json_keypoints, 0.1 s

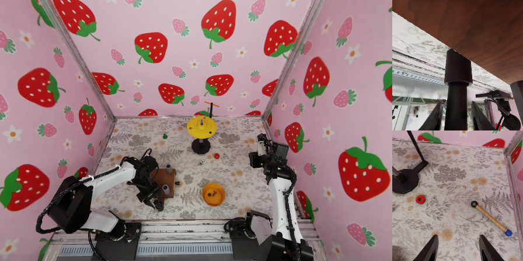R 290 -348 207, 75 6 -66, 9 -100 1, 52. L 103 134 85, -43 -39 -81, 68 -73 -1, 37. Camera -126 -56 898, 64 0 -77, -1 -100 -1
{"right": {"points": [200.6, -355.7, 286.1, 287.1, -312.4, 206.5, 293.5, -384.0, 207.0]}, "left": {"points": [155.4, 180.4, 182.4, 122.7, 112.6, 84.6, 83.8, 154.6, 85.3]}}

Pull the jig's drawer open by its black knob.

{"right": {"points": [200.7, -355.7, 286.2, 287.1, -312.3, 206.5, 293.5, -384.1, 206.9]}, "left": {"points": [156.3, 179.7, 184.0, 125.0, 111.4, 86.0, 85.3, 153.9, 86.4]}}
